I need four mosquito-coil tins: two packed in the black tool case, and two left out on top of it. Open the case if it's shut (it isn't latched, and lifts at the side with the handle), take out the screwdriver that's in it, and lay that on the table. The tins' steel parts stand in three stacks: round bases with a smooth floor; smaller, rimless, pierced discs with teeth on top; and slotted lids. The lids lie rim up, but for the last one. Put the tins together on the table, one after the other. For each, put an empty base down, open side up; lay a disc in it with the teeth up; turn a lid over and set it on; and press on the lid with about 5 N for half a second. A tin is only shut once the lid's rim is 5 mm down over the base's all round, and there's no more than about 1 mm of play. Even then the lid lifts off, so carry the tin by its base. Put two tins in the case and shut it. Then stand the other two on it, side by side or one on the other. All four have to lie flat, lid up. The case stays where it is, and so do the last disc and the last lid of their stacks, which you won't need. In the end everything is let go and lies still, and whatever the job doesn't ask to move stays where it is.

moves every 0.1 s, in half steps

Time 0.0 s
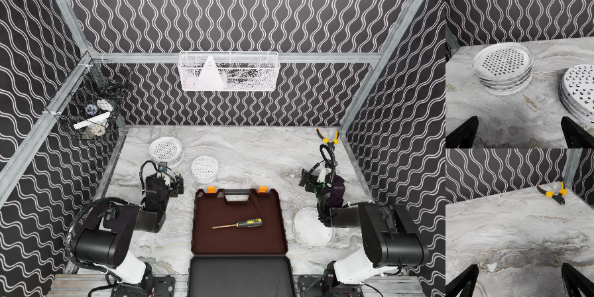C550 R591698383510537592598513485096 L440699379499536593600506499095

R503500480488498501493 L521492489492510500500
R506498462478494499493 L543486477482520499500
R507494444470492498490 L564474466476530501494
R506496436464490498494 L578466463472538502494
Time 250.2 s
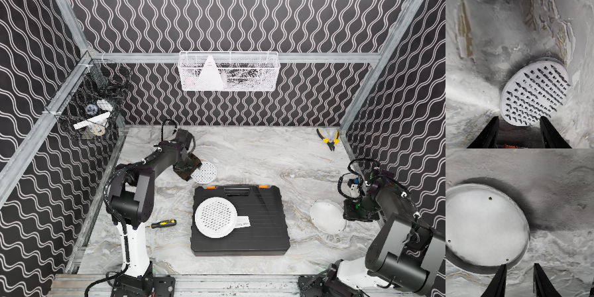C550 R615706339501599513600500492032 L466708388525593526564464568049

R526492527506504500500
R511494517
R507496514
R507496514
R507496514
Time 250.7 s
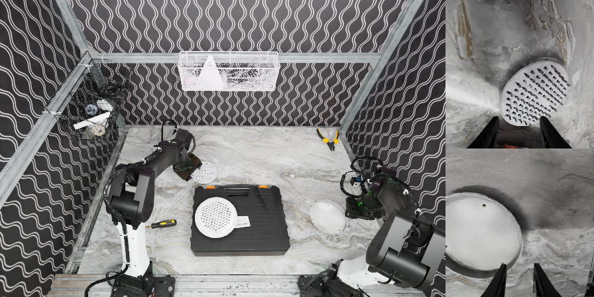C550 R617706341502599514600500492032 L466708388525593526564464568049

R505496512
R503496510
R500498506
hold
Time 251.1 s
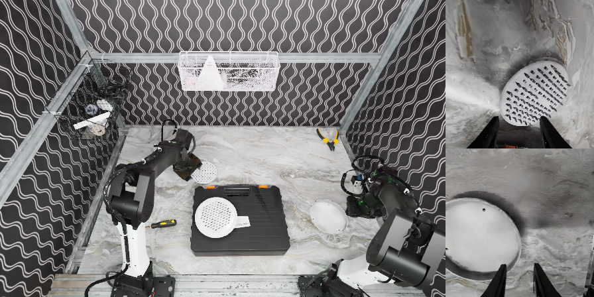C550 R617705342501599516600500491032 L466708388525593526564464568049

hold
hold
hold
R500528500 L500518496
R502556500 L500534494
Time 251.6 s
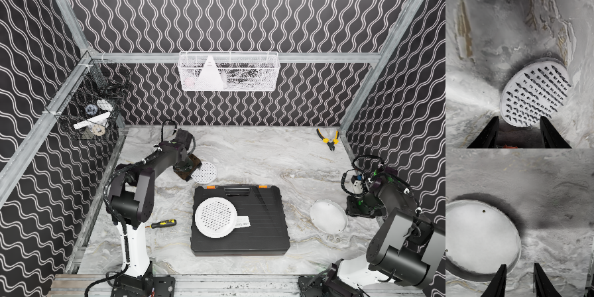C550 R618706343501599517600500491032 L466709387525593525564464568049

R500570498 L500540494
R498570492 L500536500
R500552498500500500492 L502530508
R502542502502500498492 L502530508
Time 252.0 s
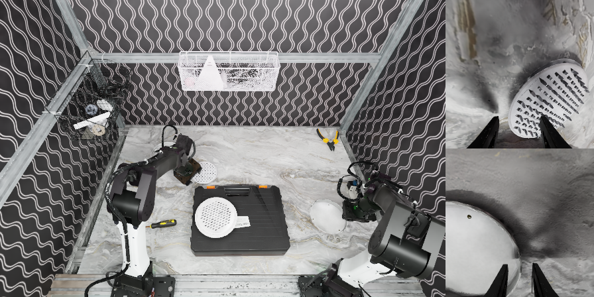C550 R617715342500599515600501491029 L465714386525594525564465569049

R500530498502500498495 L502522506
R498520494 L500514506
R496512492 L500508504
R495510490 L500508502
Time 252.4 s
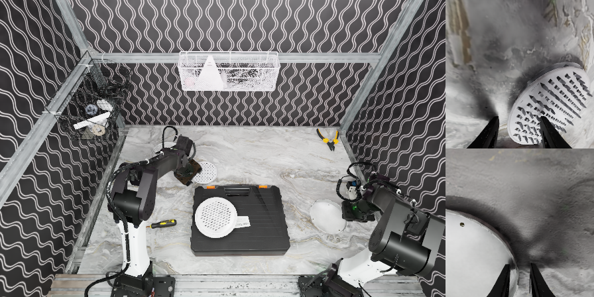C550 R618717344502598517600500491024 L466715387525593526563464568049

R493510488 L500508500
R493512486 L500508500
R493510488 L500508498
R493508488 L500508498
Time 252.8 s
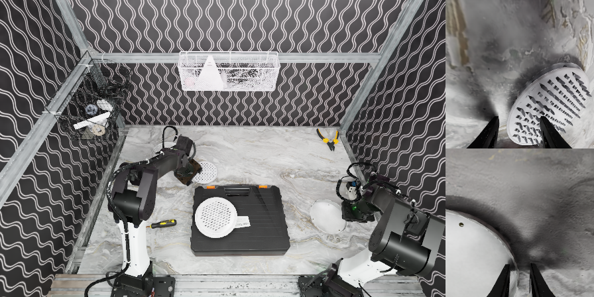C550 R618718343502598517600500491024 L466715387526593527563463568049

R495508488 L498508496
R495508488 L498506496
R495508488 L498506496
R495508488 L498506494
R493508488 L498506494
R493508488 L498506494
R495508488 L500506494
R495508488 L500506494
R493508488 L498506496
R493508488 L498506496
R493508488494500502476 L496506492504500494493
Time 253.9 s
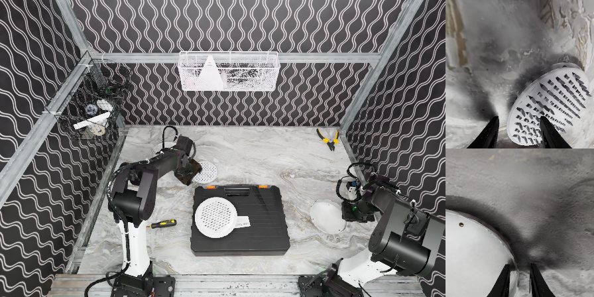C550 R618718344501598518600500491016 L466715388526593527563462568047

R495508488494500502476 L493506488511500487493
R499508488494500500491 L491506485515500483490
R499508488494500500500 L487506481517500483493
R497506488 L485504479515498483492
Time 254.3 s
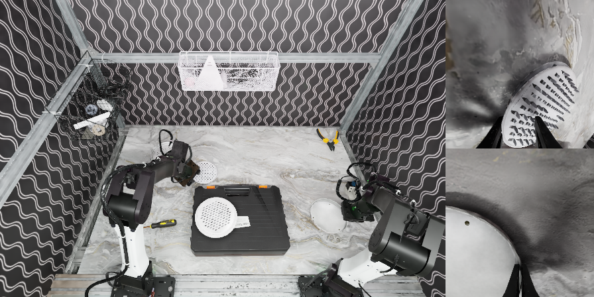C550 R618718344501598518600501491004 L467716388536586537559448562036

R497506488 L483504477515498485495
R497480488 L483504479515498483493
R497456488 L485502481515498483495
R496434502 L487502483515498483494
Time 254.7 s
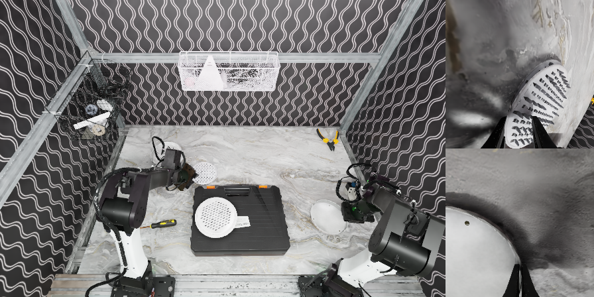C550 R617718342500599516600501491004 L466716387544578546554437556031

R493414522 L487502483515498483500
R481422583506500496497 L487502485515498483495
R460442629506500498497 L489500485515496483500
R441466656 L489500487515496483500
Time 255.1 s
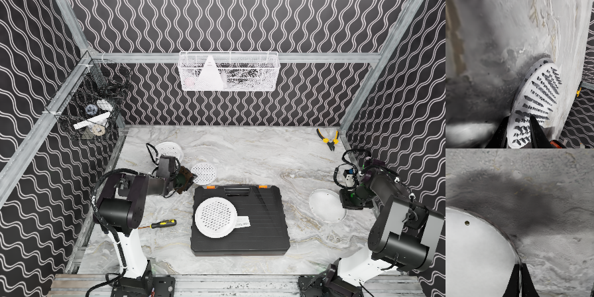C550 R615708350501599514600499495004 L465716386551567553547426548026

R437484660502508502497 L489500487515496481500
R429484652504512500497 L491500488515496481500
R421476649506512500497 L491500490517498479500
R402474640506512500497 L494500494519498479500
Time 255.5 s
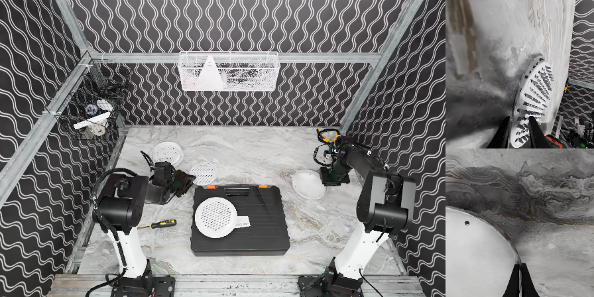C550 R602709378501599513600499497004 L464716385558555561538416539024

R392474631504512502497 L496500494519498479500
R381478615504512502497 L496502496511498485500
R374480606502512502497 L496502496504498492500
R369484582500512502497 L496490494505498490486
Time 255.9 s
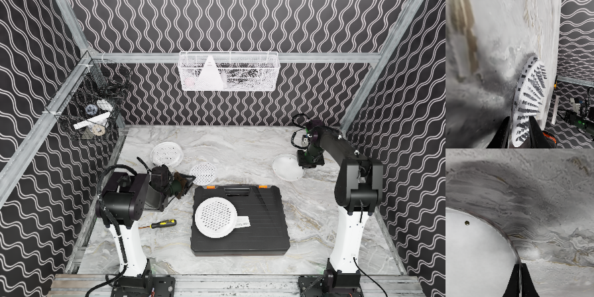C550 R582709398501599515600500496004 L464715385562546564532411533021

R366488566500512500497 L492478492509498485486
R372500504500510500497 L492464494515498483490
R379508453500510500497 L492454498519498481492
R404510428500510500497 L496442504517498483492
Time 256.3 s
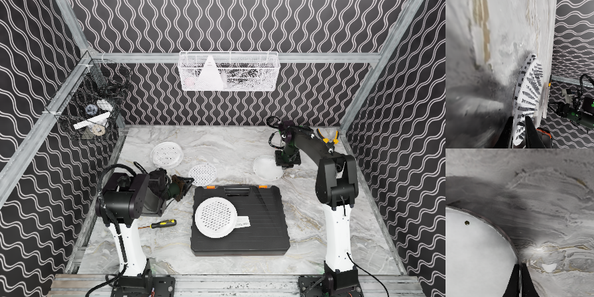C550 R564714399502599510600498496004 L463715383563541566527409531016

R422486442510510501497 L498430508517500487493
R453458487520510505497 L501422512517500489490
R475456510518510505497 L499412512519500491490
R488456527518508505497 L499406512519500491490
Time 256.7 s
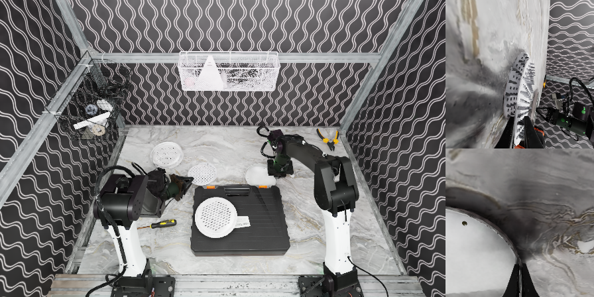C550 R555717388503600507600497494004 L463711382564537567522407530013

R492458529518506505497 L499406510519502491490
R492458527516506503497 L499420510518502493490
R491458525516504503497 L498434508518502495500
R493460520514504503497 L500442508516502497500
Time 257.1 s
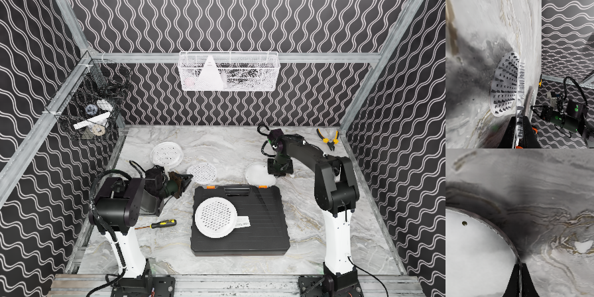C550 R555715389503599510600497492004 L463707382564535568520406529011

R493464518512502503497 L501446510516502497500
R493476514508500504497 L501446510516502497505
R494490508 L501446510516502497500
R496502502 L501450510516502497500
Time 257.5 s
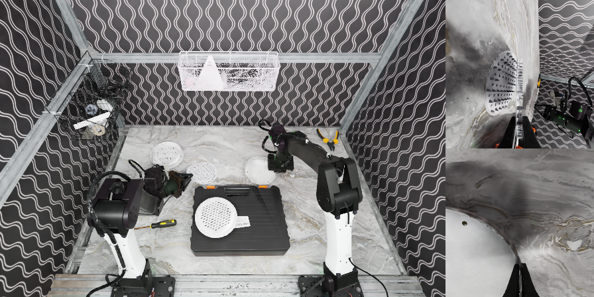C550 R555711392502599515600499491004 L463704383565533569520406527010

R498506498 L500460508514502497500
R498506498 L500474508510502497500
R498506498 L500482506508500500500
R498506498 L500484508508500500500
